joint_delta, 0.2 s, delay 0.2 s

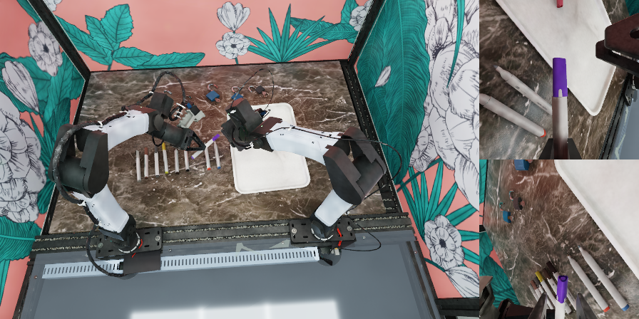R joints 44 91 57 -13 1 89, 317 -18 118, 52 45 -72, -53 -49 -69, 25. L joints -23 100 62 -37 48 7, 283 70 92, -9 -75 -65, -51 -52 68, 11. Camera -193 -45 888, 47 -1 -88, -6 -100 -2

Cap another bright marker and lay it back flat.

R399528601275450312501 L454410442534341354489
